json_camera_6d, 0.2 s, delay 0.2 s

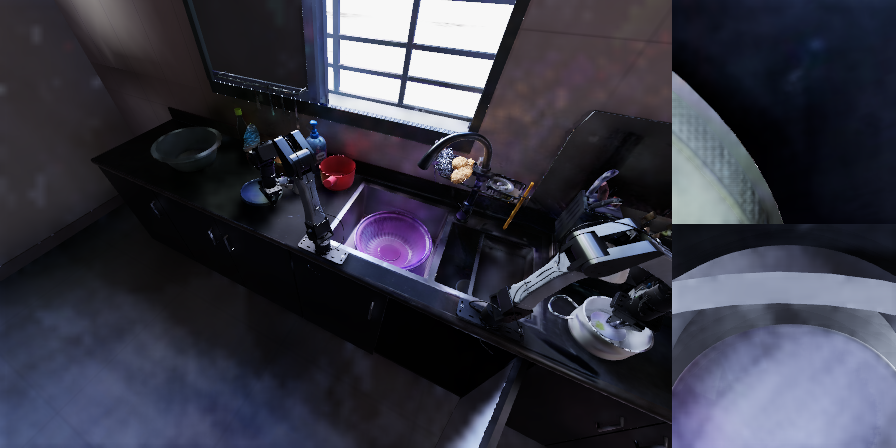R 822 292 812, 3 65 76, 67 55 -50, 20. L -285 -101 1220, -5 72 69, 61 57 -56, 35. Camera 1068, -1 -69 -73
{"right": {"position": [0.822, 0.292, 0.812], "rotation": [0.741, -0.523, 0.421, 0.671, 0.549, -0.498], "gripper": 0.020}, "left": {"position": [-0.285, -0.101, 1.220], "rotation": [0.793, -0.393, 0.466, 0.608, 0.567, -0.556], "gripper": 0.035}}

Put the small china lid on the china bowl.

{"right": {"position": [0.822, 0.292, 0.812], "rotation": [0.741, -0.524, 0.420, 0.671, 0.548, -0.499], "gripper": 0.012}, "left": {"position": [-0.289, -0.104, 1.223], "rotation": [0.790, -0.393, 0.470, 0.610, 0.583, -0.537], "gripper": 0.030}}
